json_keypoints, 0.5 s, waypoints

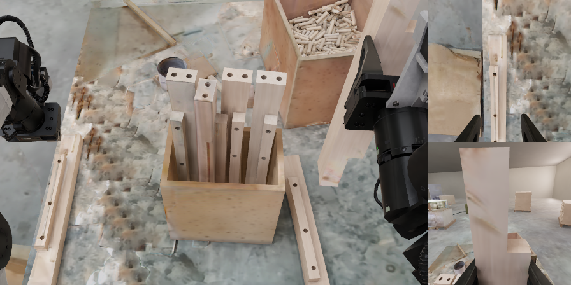R 316 -170 560, 98 3 18, 3 -100 0, 48. L 440 379 180, 29 4 -96, 12 -99 0, 45. Camera -71 -8 882, 60 5 -80, 9 -100 0
{"right": {"points": [197.9, -173.0, 538.9, 315.1, -135.8, 560.2, 316.9, -204.0, 560.0]}, "left": {"points": [404.9, 374.8, 294.6, 443.5, 347.1, 179.8, 436.0, 411.4, 179.9]}}

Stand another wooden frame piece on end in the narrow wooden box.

{"right": {"points": [198.0, -173.0, 538.6, 315.8, -157.5, 559.6, 316.4, -182.1, 559.6]}, "left": {"points": [433.1, 392.7, 243.4, 458.7, 363.0, 125.5, 451.6, 426.4, 125.3]}}
